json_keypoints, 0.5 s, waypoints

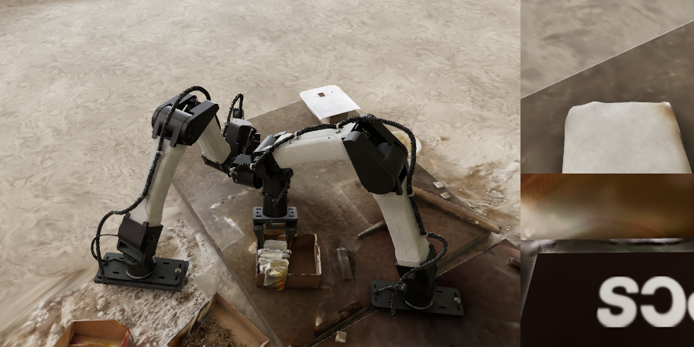R 76 9 53, -39 -5 -92, 12 -99 1, 52. L 515 164 12, 92 7 -39, 8 -100 0, 90. Camera -579 -34 919, 72 9 -69, 12 -99 0
{"right": {"points": [122.8, 15.8, 163.4, 71.4, 45.1, 53.0, 80.2, -26.5, 53.4]}, "left": {"points": [404.9, 155.2, 59.2, 519.2, 109.3, 11.8, 510.5, 218.6, 11.8]}}

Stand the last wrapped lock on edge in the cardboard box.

{"right": {"points": [123.8, 15.1, 161.8, 71.2, 51.7, 51.4, 82.0, -34.8, 51.9]}, "left": {"points": [404.4, 155.4, 63.2, 515.3, 139.2, 13.7, 511.6, 188.7, 14.2]}}
